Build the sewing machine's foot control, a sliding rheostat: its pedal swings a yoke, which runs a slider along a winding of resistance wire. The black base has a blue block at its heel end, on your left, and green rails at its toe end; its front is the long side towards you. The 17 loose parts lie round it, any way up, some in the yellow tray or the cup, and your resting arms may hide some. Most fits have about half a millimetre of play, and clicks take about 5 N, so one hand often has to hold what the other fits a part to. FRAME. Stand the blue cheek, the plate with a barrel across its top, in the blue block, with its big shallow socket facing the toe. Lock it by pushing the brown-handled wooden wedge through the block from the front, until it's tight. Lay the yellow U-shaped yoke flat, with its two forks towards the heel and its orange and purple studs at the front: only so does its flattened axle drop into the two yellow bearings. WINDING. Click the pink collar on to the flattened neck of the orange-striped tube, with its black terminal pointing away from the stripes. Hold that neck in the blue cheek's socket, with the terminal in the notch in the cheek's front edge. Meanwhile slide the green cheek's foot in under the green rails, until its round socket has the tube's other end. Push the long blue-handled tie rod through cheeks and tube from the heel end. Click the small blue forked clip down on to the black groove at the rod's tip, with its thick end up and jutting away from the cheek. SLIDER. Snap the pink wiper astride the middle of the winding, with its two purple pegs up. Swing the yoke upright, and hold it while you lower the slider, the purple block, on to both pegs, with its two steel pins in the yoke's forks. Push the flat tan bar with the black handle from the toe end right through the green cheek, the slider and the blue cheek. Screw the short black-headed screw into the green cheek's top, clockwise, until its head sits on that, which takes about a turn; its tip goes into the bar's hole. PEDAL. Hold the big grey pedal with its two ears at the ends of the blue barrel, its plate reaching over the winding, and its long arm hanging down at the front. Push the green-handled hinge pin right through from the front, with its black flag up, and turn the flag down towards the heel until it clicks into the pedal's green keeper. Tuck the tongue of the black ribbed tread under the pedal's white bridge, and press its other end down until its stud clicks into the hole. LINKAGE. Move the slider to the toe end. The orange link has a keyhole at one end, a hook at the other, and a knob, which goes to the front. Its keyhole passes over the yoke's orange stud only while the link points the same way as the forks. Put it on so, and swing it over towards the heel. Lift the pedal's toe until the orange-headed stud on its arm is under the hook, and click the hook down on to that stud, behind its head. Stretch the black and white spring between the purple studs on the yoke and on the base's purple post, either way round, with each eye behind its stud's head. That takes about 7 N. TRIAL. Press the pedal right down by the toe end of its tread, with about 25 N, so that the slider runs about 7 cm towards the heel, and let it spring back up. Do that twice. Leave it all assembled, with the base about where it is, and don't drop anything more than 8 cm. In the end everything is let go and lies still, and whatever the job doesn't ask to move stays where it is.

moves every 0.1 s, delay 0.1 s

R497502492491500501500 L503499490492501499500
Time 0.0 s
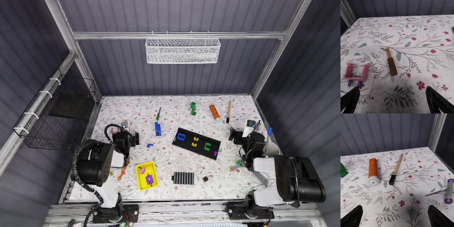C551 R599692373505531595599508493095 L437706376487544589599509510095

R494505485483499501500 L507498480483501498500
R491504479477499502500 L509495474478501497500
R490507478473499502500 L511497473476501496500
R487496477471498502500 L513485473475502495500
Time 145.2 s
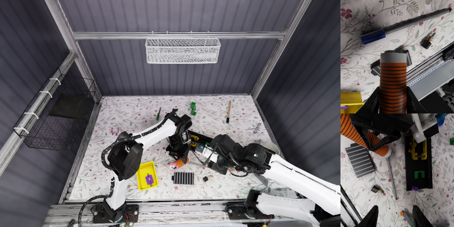C551 R547673321474587541546474585052 L516694325524590463581460457037

R514495509498523519500 L537474522519527474490
R514495509498522519500 L538475524520527474490
R514495509499522519500 L539475526520527474490
R514494509499522519500 L541476529521527473490
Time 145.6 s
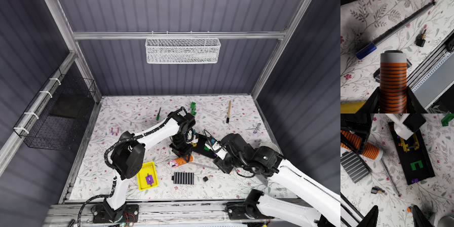C551 R554674323473585544568485572052 L519694327525591466564459435037

R515494510500521518500 L543477532522526472490
R517494512501520516500 L543478534523526472490
R510495509502514512500 L544478536523527472490
R501493506503507509500 L545478538524527472490
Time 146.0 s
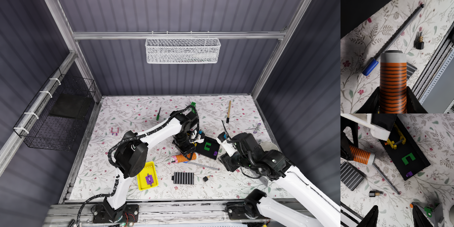C551 R562675325473583548584496554052 L523695332526592471544462419037

R495492505504502506500 L545479540525527472490
R494492505504501505500 L544479540525526472490
R495493505504501505500 L544478542526526473490
R495493505504500504500 L545477543527526473490
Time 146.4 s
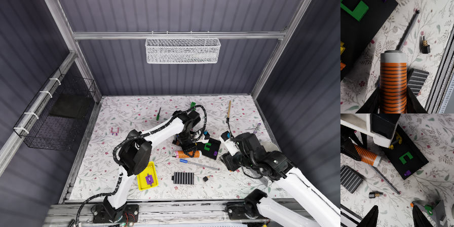C551 R563675325472583549586499550052 L528698337529593476520470407037

R496493504504500504500 L546477545527526473490
R497495503503500502500 L545476545527527474490
R499497502 L545475545528527474490
L545474544528527475490
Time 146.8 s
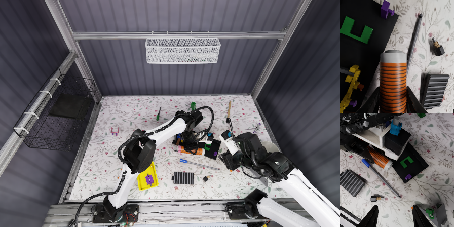C551 R562673326469580552586501550052 L533701344532593482496483402037

L545473544529526475490
L547471547529526475490
L546475546528524475490
L545477544527521476490
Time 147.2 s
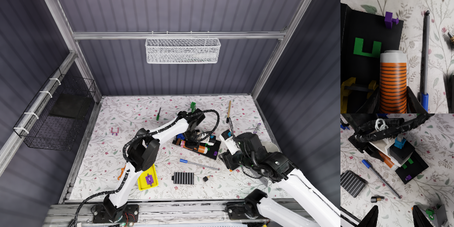C551 R562673327469580552586501550052 L538704350535593489473499404037

L540476539523517477490
L535476533518512479490
L534480533516509479490
L531484530514507480490
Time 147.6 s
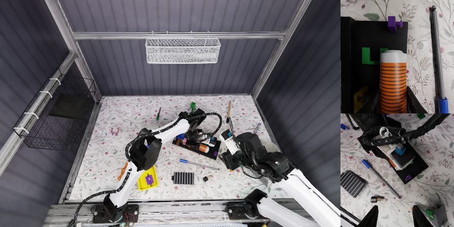C551 R562673327469580552586501550052 L541706353538592492463507407037

L531486529513506481490
L531489529513506481490
L530492528512506481490
L529494528512505482490
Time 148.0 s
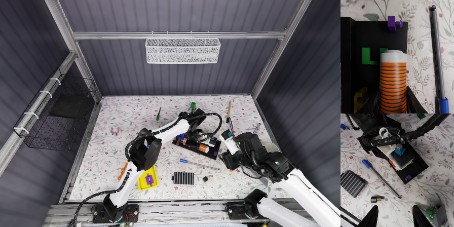C551 R562673327469580552586501550052 L541706353538592493463508408037

L529496528511505482490
L529496528511505482490
L529495528511505482490
L529494528511505483490
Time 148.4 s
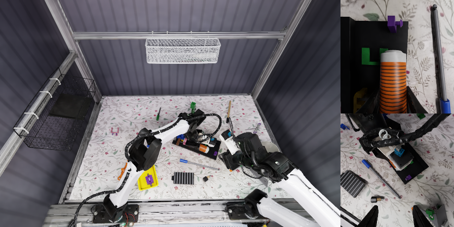C551 R562673327469580552586501550052 L541707353539592493463509408037

L529492528511505483490
L529491527510505483490
L529491528510505483490
L529491528510505483490
L529491527510505483490
L529491527510505483490
L528491528510505483490
L529491527510505483490
L529491528510505483490
L528491528510505483490
L500500500500500500490
hold
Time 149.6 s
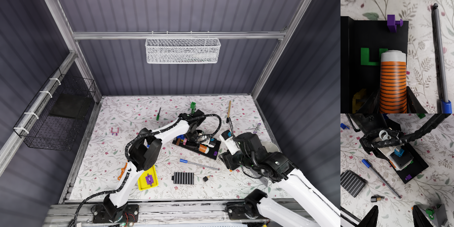C551 R562673326469580552586501550052 L541708353538592493462509408037

hold
L502497504499500497490
L503497504499500496490
L503497504499500496490
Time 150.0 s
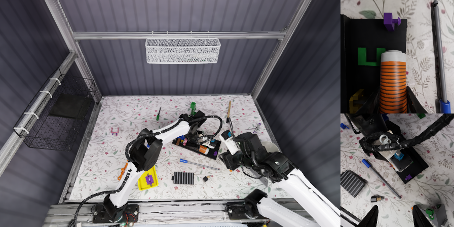C551 R562673326469580552586501550052 L541708352536593494462509408037

L502486503499501496490
L501475502498501496490
L508463507500502491490
L519452513503504484490
L537449524509506473490
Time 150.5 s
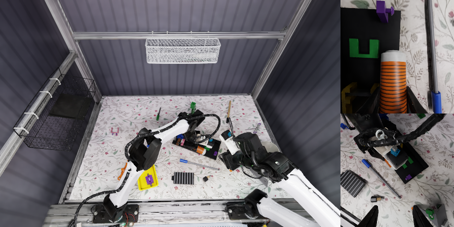C551 R562673326469580552586501550052 L537707351533594490464502407037

L547450529512508466490
L544457525512508469490
L541467525512507471490
L537476522511507474490
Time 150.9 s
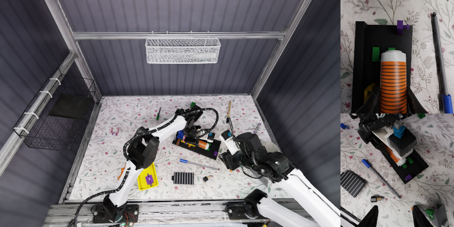C551 R562673326469580552586501550052 L541703357546588491463510407037

L533479519510506477490
L530480516510506480490
L526480513509505483490
L524481510508505486490
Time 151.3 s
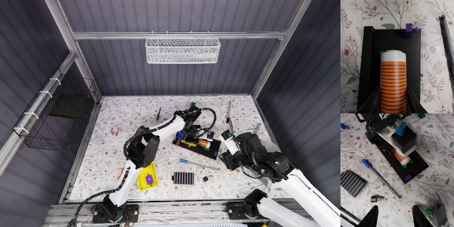C551 R562673326469580552586501550052 L544705359553584492464514408037

L521483508507505487490
L520484506506505488490
L519486505505504489490
L518487504504504490490
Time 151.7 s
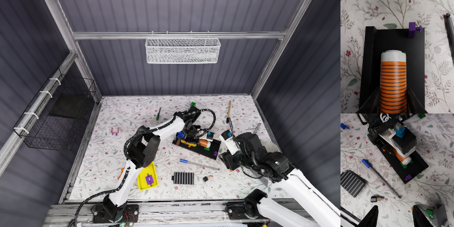C551 R562673326469580552586501550052 L544707360554584494463517409037

L517486503504504490490
L517486503504504490490
L517486503504504490490
L516486502504504491490
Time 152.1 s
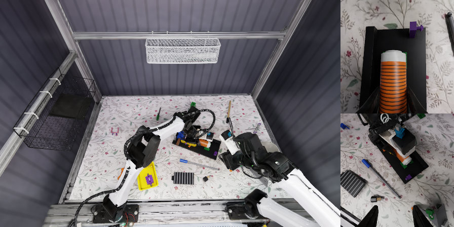C551 R562673326469580552586501550052 L544707360555583494463518409037

L516485502503504492490
L516485502503504492490
L516485502503504492490
L515485502503503492490
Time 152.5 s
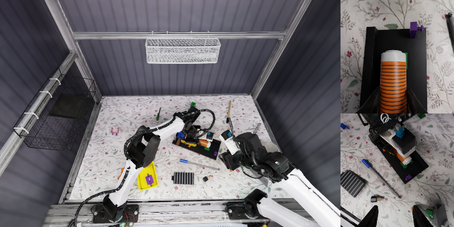C551 R562673326469580552586501550052 L545707360556583494463518409037

L513486504504503493490
L512486504504502494490
L510487505504502494490
L509488505504501495490
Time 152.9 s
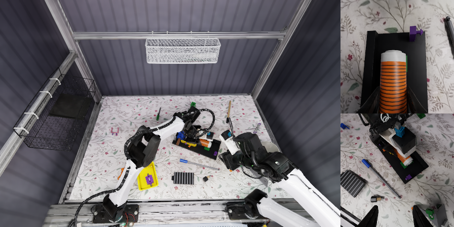C551 R562673326469580552586501550052 L546706360558581492462519409037

L506490504504501497490
L504492503503500498490
L502494502
L500496501
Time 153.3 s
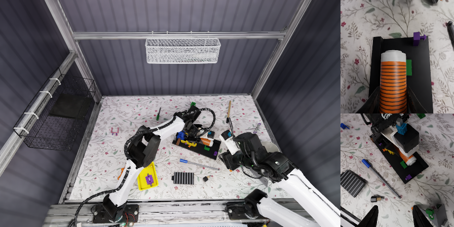C551 R562673326469580552586501550052 L548705361561579494462522410037

L499496501
L499497501
L499497501
L499497501
L499497500
L499497500
L499497501
L499497500
L499497500
L499497500
L499497500
L499498500
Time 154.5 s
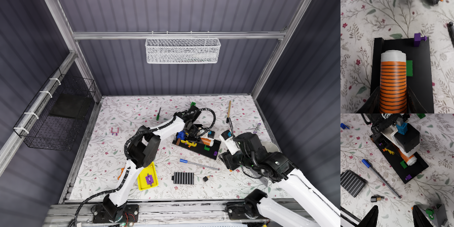C551 R562673326469580552586501550052 L548704361562579494462523410037

hold
L499502500
L499503500
L499502500
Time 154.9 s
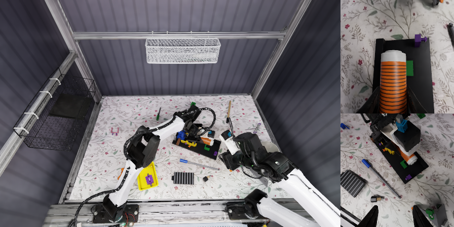C551 R562673326469580552586501550052 L548703362562579495462524411037

L498505498499500502490
L498507496
L498510494499501503490
L498510493499502503490
L499508495
L498507496
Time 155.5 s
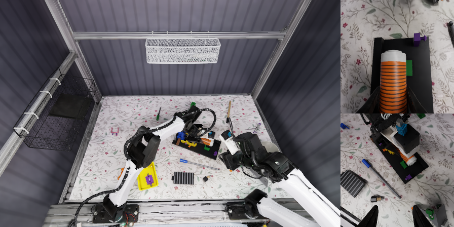C551 R562673326469580552586501550052 L548704361561579495462524411037

L498507497
L498507497
L498507497
L498507497
L498507497
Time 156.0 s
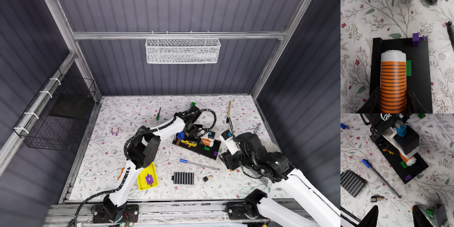C551 R562673326469580552586501550052 L548704361560580495461523411037

L499506498
L499506498
L499506499
L499505499
L500505499
L500504499
L500504500
L500504500
L500504500
L500504500
L500503500
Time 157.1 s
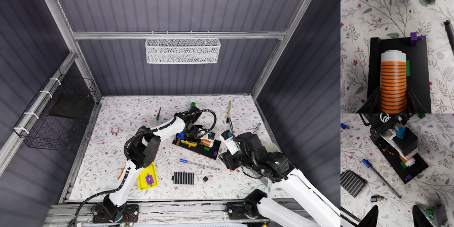C551 R562673326469580552586501550052 L548705360560580494460523411037

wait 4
L498501502
L497503504500499500490
L496504504
L497504503
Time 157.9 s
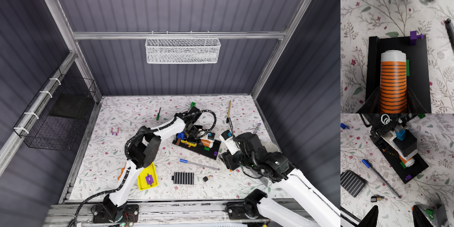C551 R562673326469580552586501550052 L548706360559580493460522411037

L498503503
L499501503
L499501504
L498501504
L497501504
L496501504
L495501504
